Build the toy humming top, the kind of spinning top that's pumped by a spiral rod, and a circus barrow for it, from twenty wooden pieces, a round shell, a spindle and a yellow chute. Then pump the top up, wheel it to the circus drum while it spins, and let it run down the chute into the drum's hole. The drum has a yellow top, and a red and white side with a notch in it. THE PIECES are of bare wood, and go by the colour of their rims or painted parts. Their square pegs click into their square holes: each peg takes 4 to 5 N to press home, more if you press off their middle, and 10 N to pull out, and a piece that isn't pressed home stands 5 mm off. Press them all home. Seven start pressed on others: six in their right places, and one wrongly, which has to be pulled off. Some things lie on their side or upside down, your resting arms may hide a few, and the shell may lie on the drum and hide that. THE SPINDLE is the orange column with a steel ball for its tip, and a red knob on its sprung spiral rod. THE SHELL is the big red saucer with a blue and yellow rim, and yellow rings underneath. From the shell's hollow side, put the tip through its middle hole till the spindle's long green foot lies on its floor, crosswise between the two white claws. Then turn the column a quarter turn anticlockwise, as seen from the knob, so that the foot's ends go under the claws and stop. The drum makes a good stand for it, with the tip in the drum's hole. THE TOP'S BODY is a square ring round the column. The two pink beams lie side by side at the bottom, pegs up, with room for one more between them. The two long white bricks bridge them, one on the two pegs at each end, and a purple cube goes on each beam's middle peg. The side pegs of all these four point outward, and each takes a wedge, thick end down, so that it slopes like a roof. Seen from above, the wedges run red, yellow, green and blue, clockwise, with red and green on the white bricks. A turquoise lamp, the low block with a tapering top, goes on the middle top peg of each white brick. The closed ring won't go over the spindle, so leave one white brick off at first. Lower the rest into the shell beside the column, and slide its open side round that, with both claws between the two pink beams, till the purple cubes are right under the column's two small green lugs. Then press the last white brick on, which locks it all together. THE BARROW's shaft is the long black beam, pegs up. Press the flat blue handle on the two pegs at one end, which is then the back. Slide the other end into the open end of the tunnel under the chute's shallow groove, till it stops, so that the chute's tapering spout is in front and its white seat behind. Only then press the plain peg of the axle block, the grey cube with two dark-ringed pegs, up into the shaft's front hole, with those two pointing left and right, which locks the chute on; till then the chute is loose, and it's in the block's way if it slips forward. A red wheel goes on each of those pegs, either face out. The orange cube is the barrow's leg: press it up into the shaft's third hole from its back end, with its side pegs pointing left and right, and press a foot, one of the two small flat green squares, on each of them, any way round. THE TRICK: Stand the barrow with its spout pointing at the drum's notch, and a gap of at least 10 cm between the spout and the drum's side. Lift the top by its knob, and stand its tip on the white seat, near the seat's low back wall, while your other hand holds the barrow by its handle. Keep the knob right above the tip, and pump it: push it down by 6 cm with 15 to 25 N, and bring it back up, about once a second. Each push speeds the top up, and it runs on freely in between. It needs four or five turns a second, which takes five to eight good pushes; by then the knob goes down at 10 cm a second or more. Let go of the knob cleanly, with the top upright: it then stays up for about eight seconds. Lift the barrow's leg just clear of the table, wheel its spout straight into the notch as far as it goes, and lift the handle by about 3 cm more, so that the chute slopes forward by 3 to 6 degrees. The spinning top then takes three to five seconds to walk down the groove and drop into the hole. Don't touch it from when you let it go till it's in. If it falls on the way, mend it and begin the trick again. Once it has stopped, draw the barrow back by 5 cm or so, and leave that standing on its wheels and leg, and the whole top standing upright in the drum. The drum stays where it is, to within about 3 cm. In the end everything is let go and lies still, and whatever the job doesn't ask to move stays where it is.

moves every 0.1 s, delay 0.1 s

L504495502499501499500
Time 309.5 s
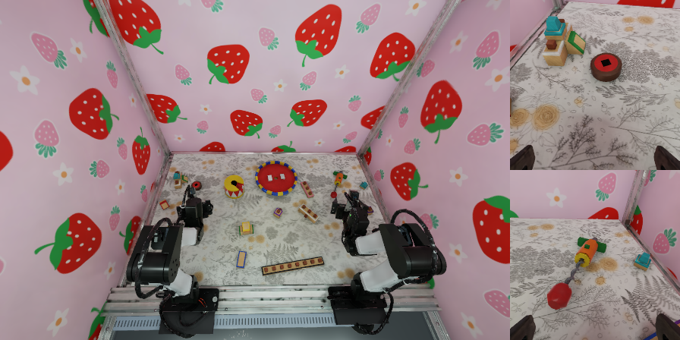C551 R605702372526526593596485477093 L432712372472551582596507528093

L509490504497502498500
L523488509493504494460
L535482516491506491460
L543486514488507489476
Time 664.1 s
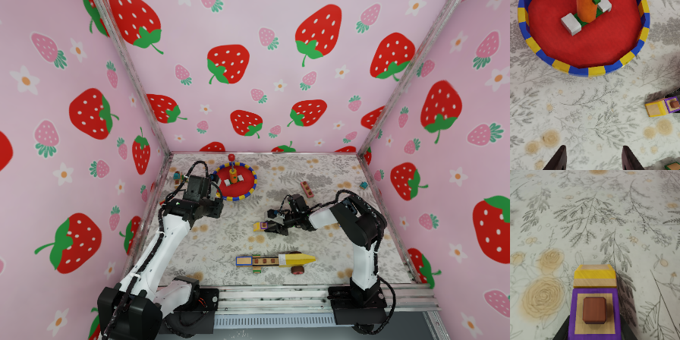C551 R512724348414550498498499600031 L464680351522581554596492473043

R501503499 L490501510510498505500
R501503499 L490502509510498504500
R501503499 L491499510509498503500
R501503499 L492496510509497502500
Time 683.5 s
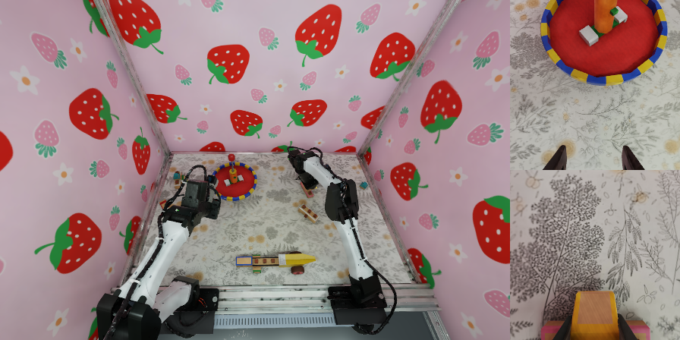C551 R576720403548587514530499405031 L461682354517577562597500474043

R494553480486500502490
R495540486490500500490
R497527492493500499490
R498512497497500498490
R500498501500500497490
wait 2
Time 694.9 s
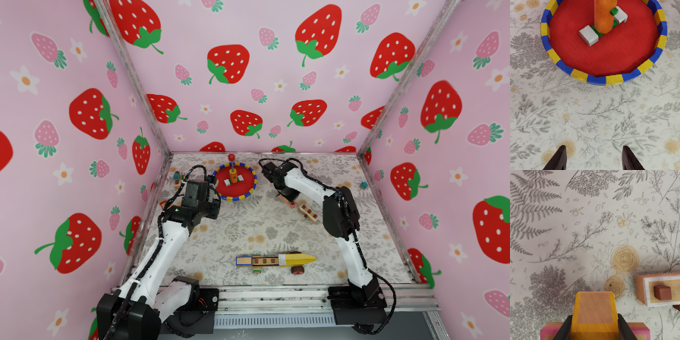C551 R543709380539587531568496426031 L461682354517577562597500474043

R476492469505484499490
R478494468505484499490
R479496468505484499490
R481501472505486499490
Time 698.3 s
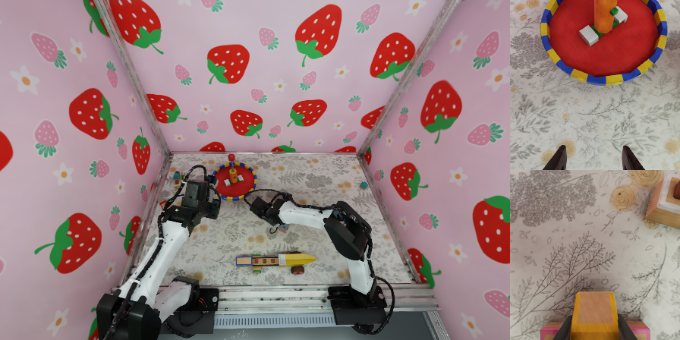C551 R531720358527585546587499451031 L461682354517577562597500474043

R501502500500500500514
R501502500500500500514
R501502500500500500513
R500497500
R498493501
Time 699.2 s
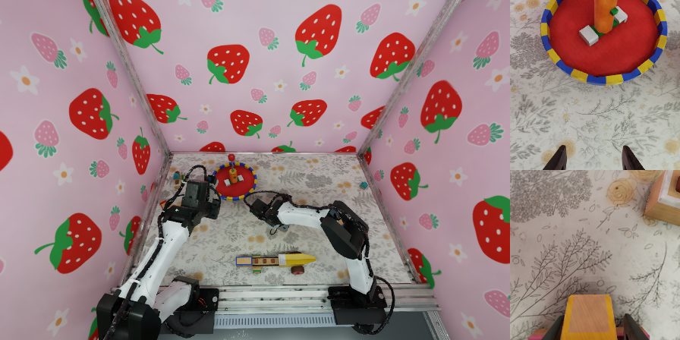C551 R532722357529585545587496451043 L461682354517577562597500474043

R492476492
R491473489
R490473487
R497473498
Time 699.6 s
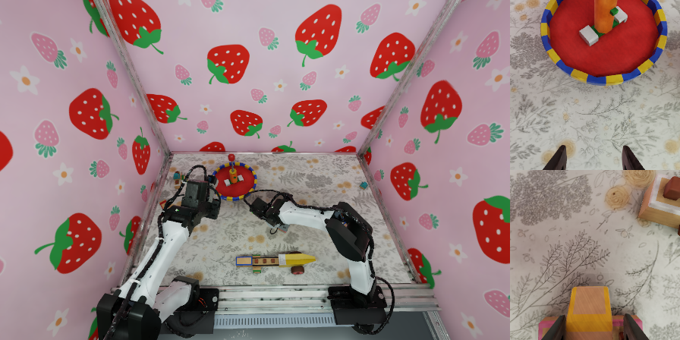C551 R530716356527584546587499451043 L461682354517577562597500474043

R507473508500502501500
R517478521500503501507
R524482530500503501507
R526488533499502501500
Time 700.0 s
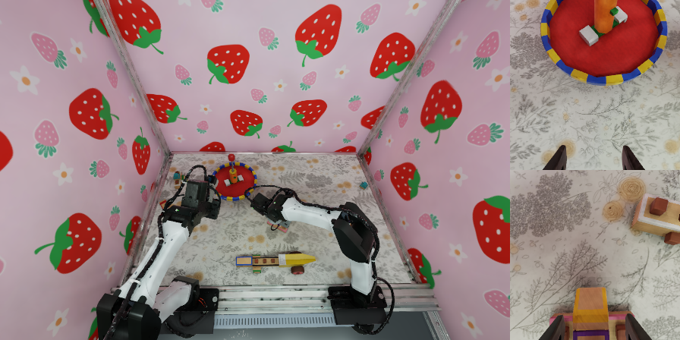C551 R535711360529584545585499447050 L461682354517577562597500474043

R525491532500501501500
R522491532500499503500
R521491532501499504500
R523492531501499504500
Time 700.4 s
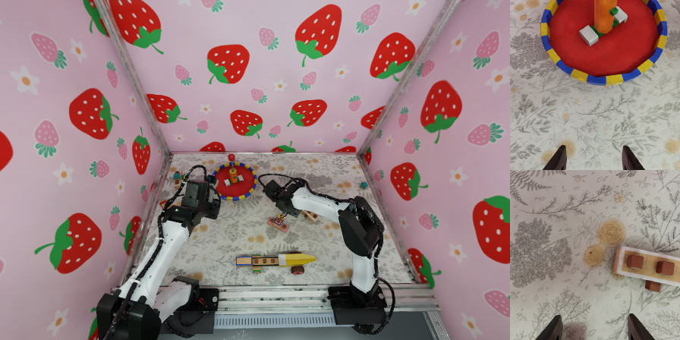C551 R546710369532584543582498443050 L461682354517577562597500474043

R524495530502499504500
R524497528501498503500
R526498526502498503500
R527497525502498503500
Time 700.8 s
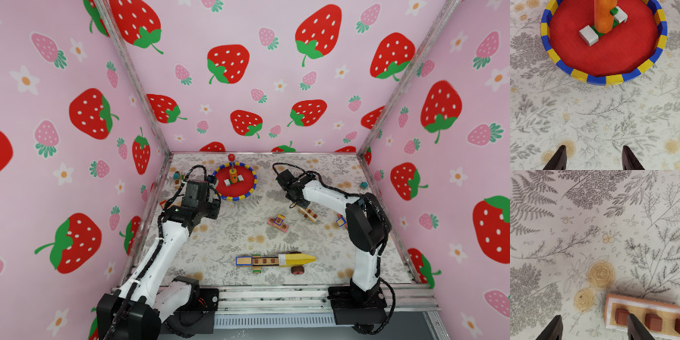C551 R558709379534584544580499440050 L461682354517577562597500474043

R527497525502498503500
R528496525503498503500
R528496524503498503500
R529496523503497502500
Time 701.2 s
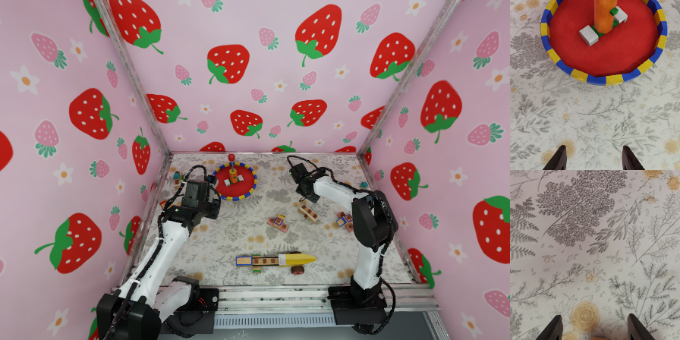C551 R571709386536583543578500437050 L461682354517577562597500474043

R530495523504497502500
R531495522505497502500
R531494521505498502500
R531494521505498501500
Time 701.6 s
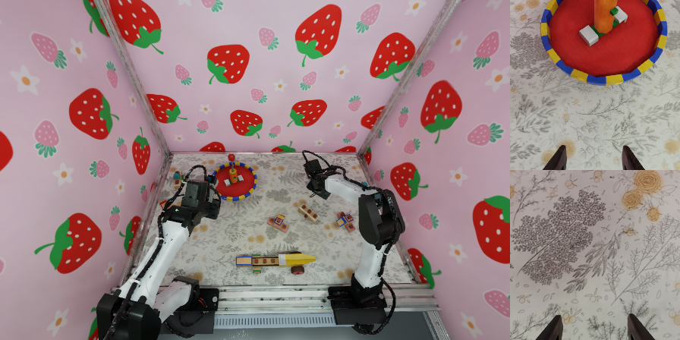C551 R585709391538582543576499435050 L461682354517577562597500474043

R531493521506498501500
R532494520506497500500
R533495518506497500500
R534494518506497500500
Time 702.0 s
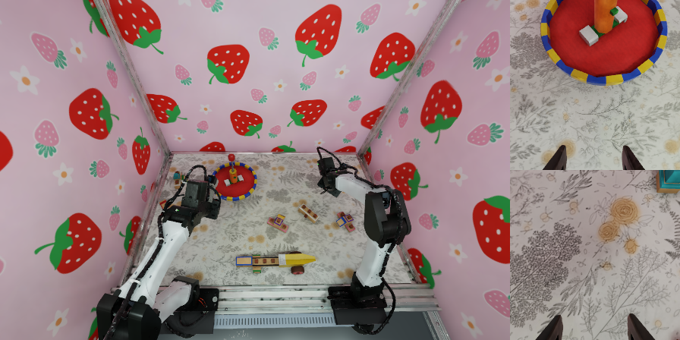C551 R599710394541580543574499432050 L461682354517577562597500474043

R534493519506497500500
R534493518507497499500
R535495518507497499500
R535497516506497499500
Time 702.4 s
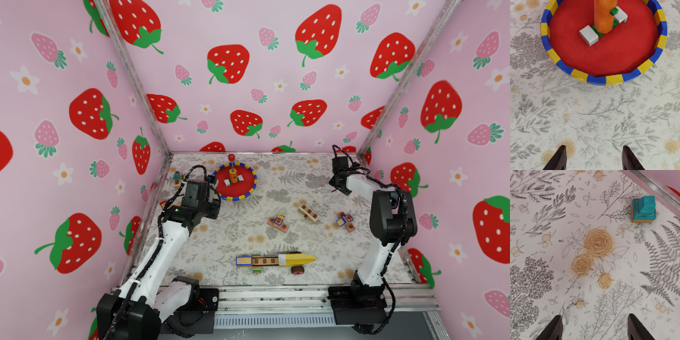C551 R613710396545578544571498430050 L461682354517577562597500474043

R536499517506498498500
R536502517506498498500
R534507516505497498500
R521510514504496499500
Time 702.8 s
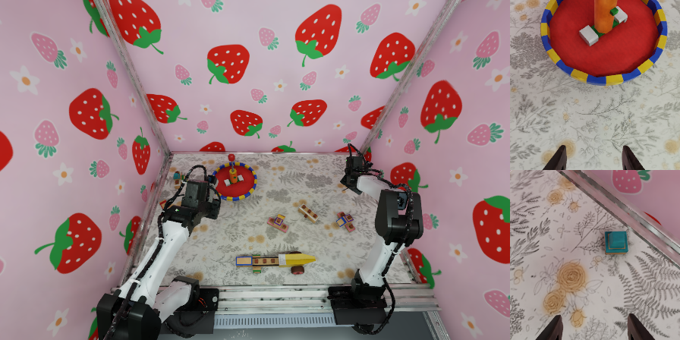C551 R628708397549574545569498428050 L461682354517577562597500474043

R517516514503496499500
R513518515502495500500
R514518516503496500500
R515517514503496500500
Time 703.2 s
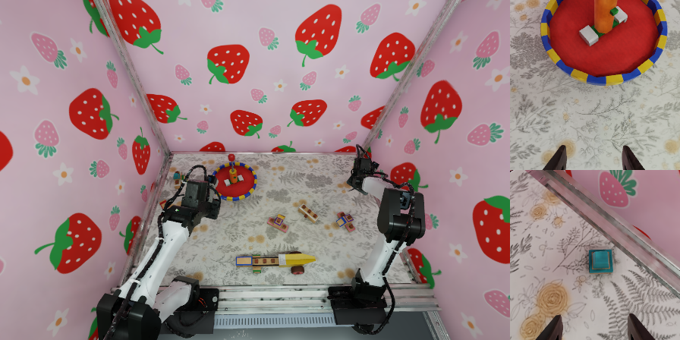C551 R635711398551573545569497427050 L461682354517577562597500474043

R513513514503497500500
R505511514503496501500
R501511514503496501500
R500512515503496501500
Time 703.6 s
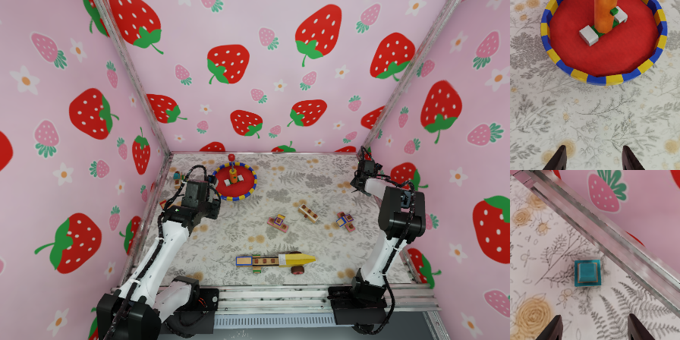C551 R639713398552572545568496427050 L461682354517577562597500474043

R502513515503496501500
R503514514503496501500
R503514514503496502500
R501511515503496502500
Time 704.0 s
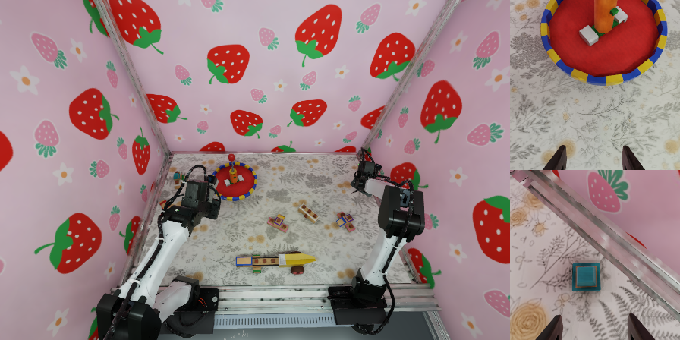C551 R641715399553572545568496427050 L461682354517577562597500474043

R499510514503496502500
R497508514503496501500
R497505514504497501500
R497505514504497501500
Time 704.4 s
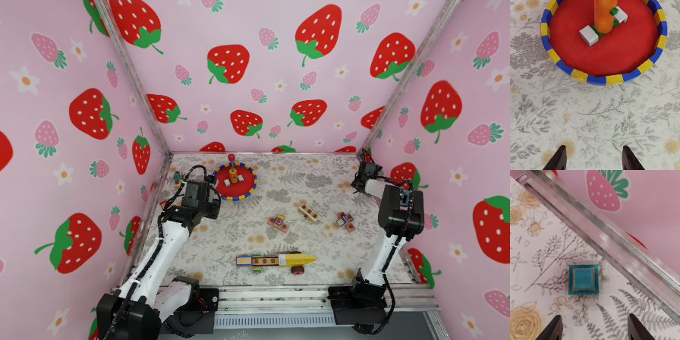C551 R641716399552572545569496427050 L461682354517577562597500474043

R497505513503497502500
R497504511503497502500
R498500509503498501500
R499495508503499500500
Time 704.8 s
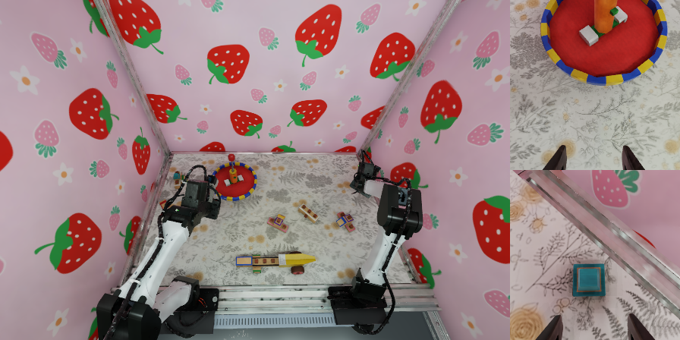C551 R641719401550573547570497429050 L461682354517577562597500474043

R500495506
R500497503
hold
R499502499
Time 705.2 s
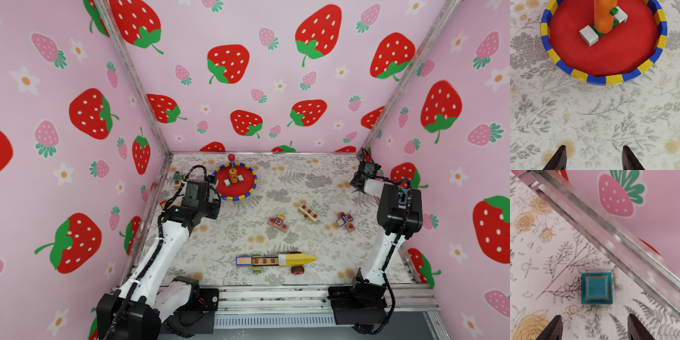C551 R641717402550571549570499429050 L461682354517577562597500474043

R499502498
R500502498
R500501498
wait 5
R505507503
R509512506499499500500
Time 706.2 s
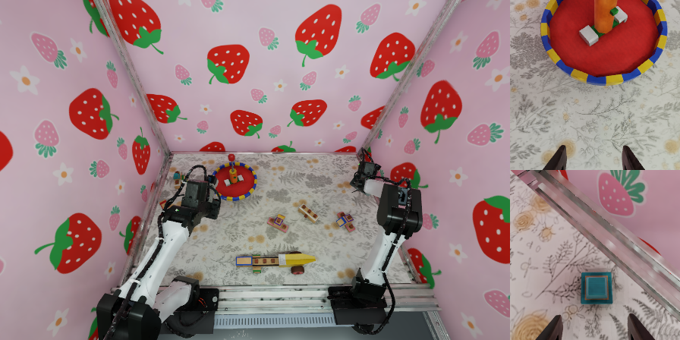C551 R641718402550571549570499429050 L461682354517577562597500474043

R509512507
R510510508
R510504510
R509501513503499500500
